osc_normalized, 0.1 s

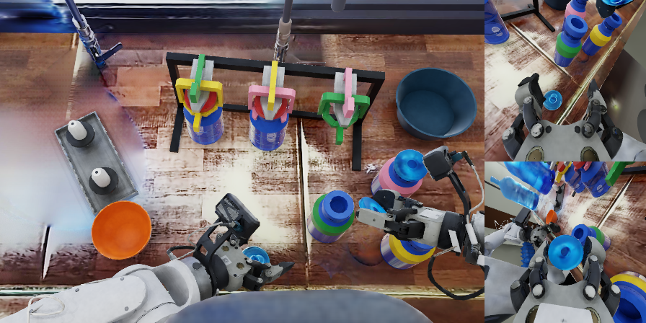R 377 -181 186, 38 85 -37, 47 -52 -71, 64. L 332 -29 113, 45 -76 -47, -74 -61 28, 84. Camera 166 20 893, 38 0 -92, 0 -100 0

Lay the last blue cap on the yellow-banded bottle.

[-0.001, -0.007, -0.015, -0.072, -0.076, 0.036, 0.10, -0.016, 0.027, -0.037, 0.108, 0.048, 0.008, -0.27]
